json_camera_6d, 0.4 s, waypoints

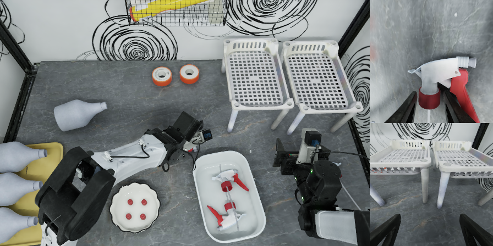R 312 55 820, 0 -69 72, 100 0 0, 90. L -32 63 911, 0 -2 100, 30 95 2, 41. Camera 845, 0 -50 -87
{"right": {"position": [0.312, 0.055, 0.820], "rotation": [-0.002, -0.723, -0.690, 1.000, 0.001, -0.004], "gripper": 0.090}, "left": {"position": [-0.032, 0.063, 0.911], "rotation": [0.953, -0.303, -0.005, 0.303, 0.953, 0.019], "gripper": 0.041}}

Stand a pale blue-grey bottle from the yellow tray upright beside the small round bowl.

{"right": {"position": [0.312, 0.055, 0.820], "rotation": [-0.002, -0.723, -0.691, 1.000, 0.001, -0.004], "gripper": 0.090}, "left": {"position": [-0.036, 0.066, 0.909], "rotation": [0.950, -0.311, 0.001, 0.311, 0.950, 0.024], "gripper": 0.046}}
